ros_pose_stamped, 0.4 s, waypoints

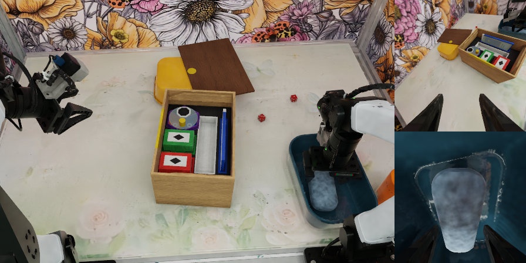R 195 -292 39, -2 0 -100, -13 -99 0, 78. L 283 257 257, 51 -62 -60, -84 -52 -17, 60. Camera -240 47 813, 61 -4 -79, -6 -100 0
right_pose: {position: {x: 0.1949, y: -0.2921, z: 0.0390}, orientation: {x: 0.998, y: -0.066, z: -0.012, w: 0.001}}
right_gripper: {position: 0.0780}
left_pose: {position: {x: 0.2833, y: 0.2574, z: 0.2569}, orientation: {x: 0.764, y: -0.466, z: 0.421, w: 0.145}}
left_gripper: {position: 0.0598}

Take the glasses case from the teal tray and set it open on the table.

right_pose: {position: {x: 0.1989, y: -0.2914, z: 0.0388}, orientation: {x: 0.998, y: -0.066, z: -0.004, w: -0.001}}
right_gripper: {position: 0.0792}
left_pose: {position: {x: 0.2834, y: 0.2574, z: 0.2572}, orientation: {x: 0.764, y: -0.466, z: 0.421, w: 0.146}}
left_gripper: {position: 0.0605}
